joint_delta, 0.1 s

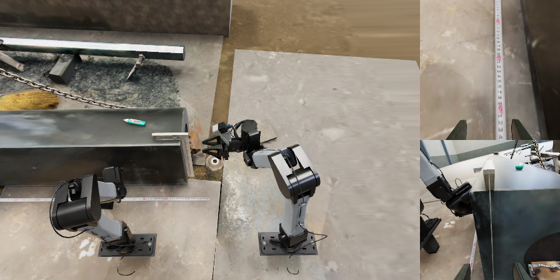R joints 22 112 51 50 -68 1, 337 2 259, -1 100 -7, 98 -1 -20, 41. L joints 14 92 18 3 -45 -71, 183 469 87, 5 75 -66, 100 1 9, 44. Camera -114 -36 1091, 50 2 -87, 0 -100 -3

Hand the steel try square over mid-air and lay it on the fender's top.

R541523526512541512499 L500500500500500500501
